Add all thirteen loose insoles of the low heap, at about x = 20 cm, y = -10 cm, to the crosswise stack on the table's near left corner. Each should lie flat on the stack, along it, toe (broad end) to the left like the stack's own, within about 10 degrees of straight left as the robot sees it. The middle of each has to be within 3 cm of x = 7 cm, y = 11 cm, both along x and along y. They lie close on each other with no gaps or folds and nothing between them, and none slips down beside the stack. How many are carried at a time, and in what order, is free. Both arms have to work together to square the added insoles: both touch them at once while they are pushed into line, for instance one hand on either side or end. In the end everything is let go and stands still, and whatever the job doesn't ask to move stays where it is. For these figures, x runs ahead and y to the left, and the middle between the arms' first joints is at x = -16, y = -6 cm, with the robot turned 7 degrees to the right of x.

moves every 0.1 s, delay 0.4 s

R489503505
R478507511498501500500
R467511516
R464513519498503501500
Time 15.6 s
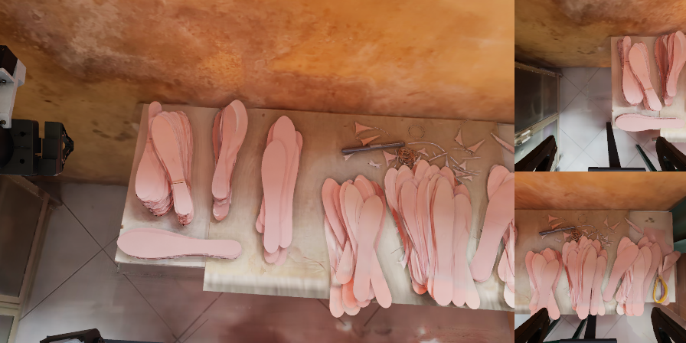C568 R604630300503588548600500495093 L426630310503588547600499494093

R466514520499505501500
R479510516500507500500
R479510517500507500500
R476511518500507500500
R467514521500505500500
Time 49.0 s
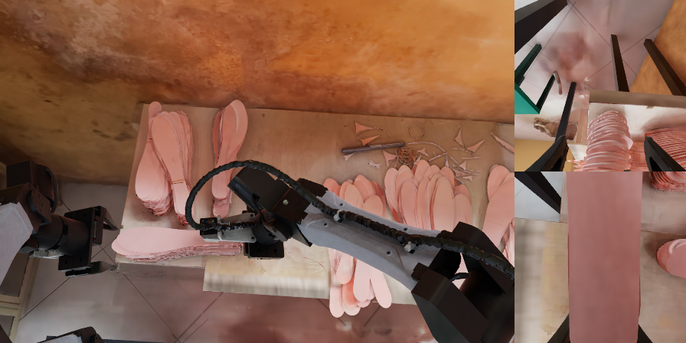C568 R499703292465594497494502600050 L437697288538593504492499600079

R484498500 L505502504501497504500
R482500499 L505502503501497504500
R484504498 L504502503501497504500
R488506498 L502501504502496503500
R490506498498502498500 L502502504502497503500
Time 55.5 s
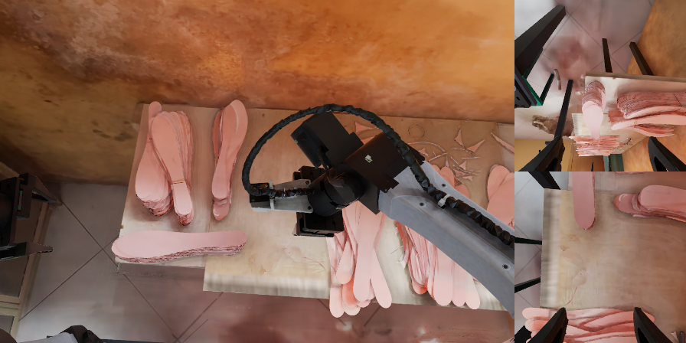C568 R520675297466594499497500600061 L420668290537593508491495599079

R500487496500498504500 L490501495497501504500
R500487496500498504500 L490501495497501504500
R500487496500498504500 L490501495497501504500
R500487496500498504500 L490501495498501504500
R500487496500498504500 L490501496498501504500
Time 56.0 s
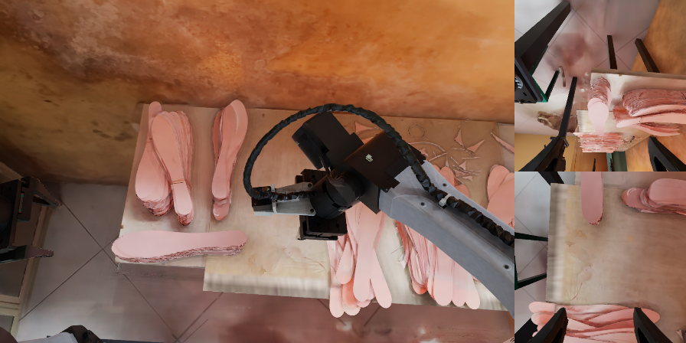C568 R521675295467594496496503600061 L421667289539592505492498600079

R500487497501498503500 L489501496498500504500
R500489498 L490501495497500504500
R500494499 L490501495497501504500
R500498500 L490501496497501505500
L490502496497501505500
L490502496498501504500
L490501496498501504500
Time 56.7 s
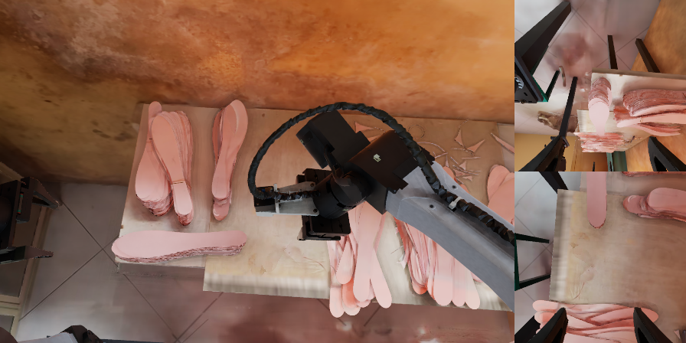C568 R521672294465593496494502600061 L421667289539592505492498600079

L490501496498501504500
L490502496497501505500
L490502496497500505500
L490501496498500505500
L490501496498500504500
L490501496498501504500
L490501496498501504500
L490501496497500505500
L490501496497500505500
L490502496497500505500
L490501496498500504500
L490501496498500504500
L490501496498500504500
L490502496497500505500
L490502496497500505500
L491501497498501504500
L492501498498501503500
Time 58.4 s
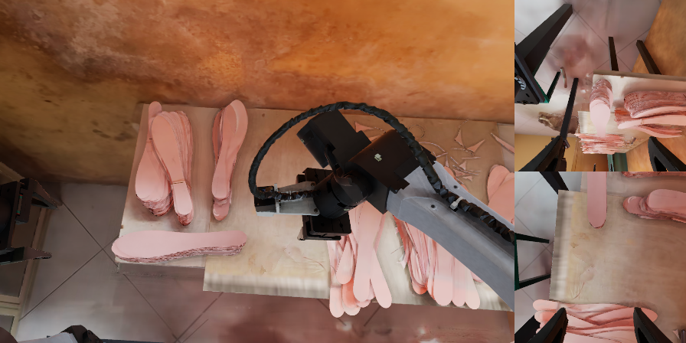C568 R521672294464593496493502600061 L420668288538592504493499600079

done
